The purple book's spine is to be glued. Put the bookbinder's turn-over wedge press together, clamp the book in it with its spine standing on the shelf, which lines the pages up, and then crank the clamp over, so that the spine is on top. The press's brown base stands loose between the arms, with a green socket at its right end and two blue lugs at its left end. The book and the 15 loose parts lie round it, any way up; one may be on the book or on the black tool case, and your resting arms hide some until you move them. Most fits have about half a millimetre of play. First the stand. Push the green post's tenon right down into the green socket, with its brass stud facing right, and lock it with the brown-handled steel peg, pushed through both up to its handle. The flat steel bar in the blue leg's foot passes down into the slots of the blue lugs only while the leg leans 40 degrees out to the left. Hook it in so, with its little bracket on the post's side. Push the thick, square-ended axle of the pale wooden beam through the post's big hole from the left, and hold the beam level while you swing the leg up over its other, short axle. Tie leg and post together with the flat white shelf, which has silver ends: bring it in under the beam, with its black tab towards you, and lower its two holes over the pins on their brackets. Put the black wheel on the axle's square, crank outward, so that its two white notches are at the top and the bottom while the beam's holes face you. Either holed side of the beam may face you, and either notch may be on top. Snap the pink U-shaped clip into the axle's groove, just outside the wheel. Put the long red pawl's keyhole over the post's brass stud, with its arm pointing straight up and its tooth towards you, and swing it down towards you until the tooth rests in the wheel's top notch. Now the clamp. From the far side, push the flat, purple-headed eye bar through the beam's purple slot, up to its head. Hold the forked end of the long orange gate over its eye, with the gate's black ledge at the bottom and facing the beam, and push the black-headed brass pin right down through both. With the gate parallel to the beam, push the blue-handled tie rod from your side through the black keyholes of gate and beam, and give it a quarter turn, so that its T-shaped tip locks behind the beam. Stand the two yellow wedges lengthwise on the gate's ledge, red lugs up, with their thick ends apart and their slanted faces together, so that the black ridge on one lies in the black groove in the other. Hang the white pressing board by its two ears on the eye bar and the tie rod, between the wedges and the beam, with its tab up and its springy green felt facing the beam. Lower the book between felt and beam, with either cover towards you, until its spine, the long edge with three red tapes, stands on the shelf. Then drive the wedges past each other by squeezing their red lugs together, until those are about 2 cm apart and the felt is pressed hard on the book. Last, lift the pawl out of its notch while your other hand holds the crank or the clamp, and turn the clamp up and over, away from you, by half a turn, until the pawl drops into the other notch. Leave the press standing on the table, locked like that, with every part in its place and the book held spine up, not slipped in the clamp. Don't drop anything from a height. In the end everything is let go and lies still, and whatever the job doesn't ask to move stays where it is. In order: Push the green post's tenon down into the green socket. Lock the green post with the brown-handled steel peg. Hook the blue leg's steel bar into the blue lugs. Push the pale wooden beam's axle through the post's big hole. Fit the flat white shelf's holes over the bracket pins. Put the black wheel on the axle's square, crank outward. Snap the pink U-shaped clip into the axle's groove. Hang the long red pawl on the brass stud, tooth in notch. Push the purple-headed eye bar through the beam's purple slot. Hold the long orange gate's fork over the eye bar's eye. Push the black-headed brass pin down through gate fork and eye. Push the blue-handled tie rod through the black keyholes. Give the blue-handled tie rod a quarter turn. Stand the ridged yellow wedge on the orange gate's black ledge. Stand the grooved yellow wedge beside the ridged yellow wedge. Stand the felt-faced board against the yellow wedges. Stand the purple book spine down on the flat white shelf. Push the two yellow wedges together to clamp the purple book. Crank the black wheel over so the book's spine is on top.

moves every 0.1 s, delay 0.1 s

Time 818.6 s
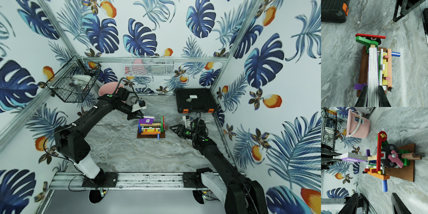C552 R518663332421539548547588506050 L469652348572570499508491401016

L516478493503506476490
L514477494504505479490
L512478495505505481490
L510478497506504484490
L509479498507504486490
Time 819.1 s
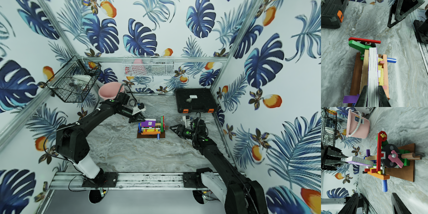C552 R518663332421539548547588506050 L471657346580560495505485401016

L508479499507504488490
L508480499507504488490
L508480498507503489490
L507483498506503490490
L507483498506503490490
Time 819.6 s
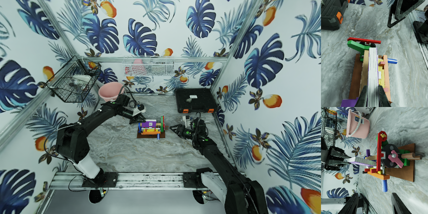C552 R518663332421539548547588506050 L472659346581558495504485401016

L507481499506503490490
L507480498506503490490
L507478498506503491490
L506478498505503491490
L506478498505503491490
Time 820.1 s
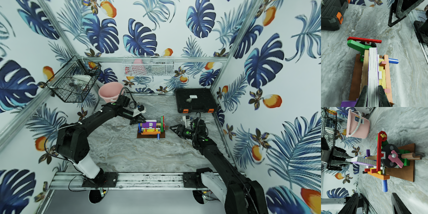C552 R518663332421539548547588506050 L472660346582557495504487401016

L506478498505503491490
L505479497505503492490
L504482498504502494490
L503488498502501496490
L501496499
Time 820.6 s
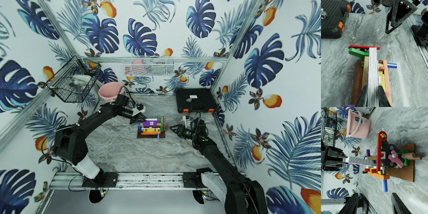C552 R518663332421539548547588506050 L474654346586551496501491400016

hold
L500503500
L500503501
L499503501
L499503501
L500502501
L500502501
L500502501
L500502501
L500502501
L500505501
L500508501499501501490
L500510502
L500512502
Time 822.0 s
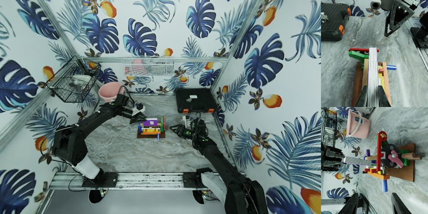C552 R518663332421539548547588506050 L474654346586551496501491400016

L499513502
L499513502500502500490
L499513502
L500513502
L501512501
